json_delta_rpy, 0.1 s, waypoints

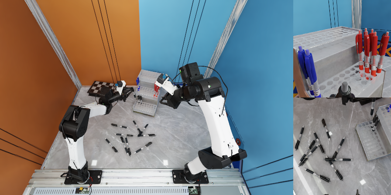R 264 -138 397, 36 56 -74, 83 -56 -3, 27. L 498 47 230, 52 -85 3, -85 -52 -6, 14. Camera -126 -55 878, 65 0 -76, 0 -100 0

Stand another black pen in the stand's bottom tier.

{"right": {"position": {"x": 0.3, "y": -0.5, "z": 0.4}, "rotation": {"roll": -0.3, "pitch": -0.1, "yaw": -0.1}, "grip": 0.29}, "left": {"position": {"x": 4.4, "y": -8.1, "z": -28.8}, "rotation": {"roll": 0.2, "pitch": 0.7, "yaw": 0.1}, "grip": 0.00}}
